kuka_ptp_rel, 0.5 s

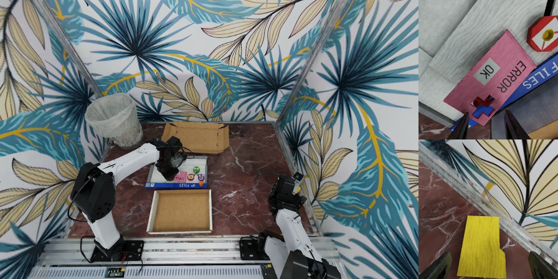R joints -19 57 17 0 31 12, 224 -471 78, 44 -70 -56, -76 -62 18, 89. L joints -31 109 85 -66 -1 14, 304 126 71, -1 2 -100, -72 -70 -1, 39. Camera -38 -64 798, 62 -1 -78, -1 -100 1

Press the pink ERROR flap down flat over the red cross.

R: GRIP(89.6)
L: PTP_REL {A1 0.63, A2 0.62, A3 -4.55, A4 4.67, A5 -0.21, A6 0.89}
L: GRIP(38.6)
